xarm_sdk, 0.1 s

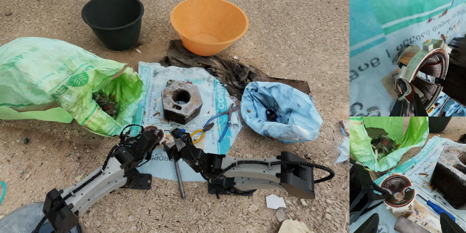R 161 51 139, 69 63 -35, 68 -74 0, 79. L 173 150 59, 63 -14 -76, 73 -23 65, 14. Camera -159 35 894, 50 1 -87, 6 -100 2
right.set_servo_cartesian([160.7, 51.3, 139.2, 179.2, -69.3, 43.3])
right.set_gripper_position(711)
left.set_servo_cartesian([173.0, 149.9, 59.0, 139.8, -2.6, 74.8])
left.set_gripper_position(127)

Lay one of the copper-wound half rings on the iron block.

right.set_servo_cartesian([160.6, 51.6, 139.6, 179.5, -69.4, 43.1])
right.set_gripper_position(717)
left.set_servo_cartesian([171.3, 149.9, 66.0, 139.8, -1.1, 74.2])
left.set_gripper_position(0)
